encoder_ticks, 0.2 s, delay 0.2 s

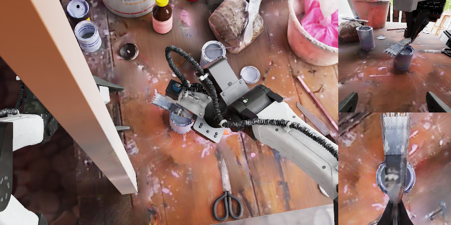R joints 41 105 75 -38 -11 -25, 293 -10 78, 14 38 -91, 93 -36 -1, 6. L joints 2 102 34 16 72 50, 306 162 71, 23 -94 -25, -97 -24 0, 93. Camera 21 30 956, 31 3 -95, 8 -100 0
2514,3243,2901,1611,1917,1760,6,2076,3211,2434,2232,2868,2622,93

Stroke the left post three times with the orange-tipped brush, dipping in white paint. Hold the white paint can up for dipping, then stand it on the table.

2511,3246,2901,1592,1933,1758,0,2076,3211,2434,2232,2868,2622,94
